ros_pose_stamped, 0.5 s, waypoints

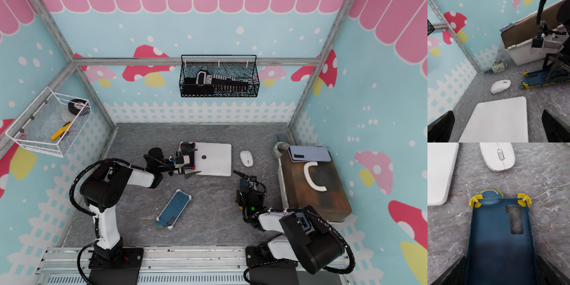R 274 -248 24, 76 -7 -65, -11 -99 -1, 79. L 365 -2 163, 19 -98 -3, -89 -16 -44, 100. Camera -115 -71 896, 63 -1 -78, -1 -100 1
right_pose: {position: {x: 0.2742, y: -0.2485, z: 0.0243}, orientation: {x: 0.906, y: -0.051, z: 0.420, w: 0.017}}
right_gripper: {position: 0.0794}
left_pose: {position: {x: 0.3654, y: -0.0023, z: 0.1628}, orientation: {x: 0.436, y: -0.569, z: 0.624, w: 0.313}}
left_gripper: {position: 0.0995}

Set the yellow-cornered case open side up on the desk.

right_pose: {position: {x: 0.2704, y: -0.2553, z: 0.0194}, orientation: {x: 0.905, y: -0.063, z: 0.420, w: 0.026}}
right_gripper: {position: 0.0726}
left_pose: {position: {x: 0.3622, y: 0.0020, z: 0.1721}, orientation: {x: 0.104, y: -0.703, z: 0.702, w: -0.044}}
left_gripper: {position: 0.0998}
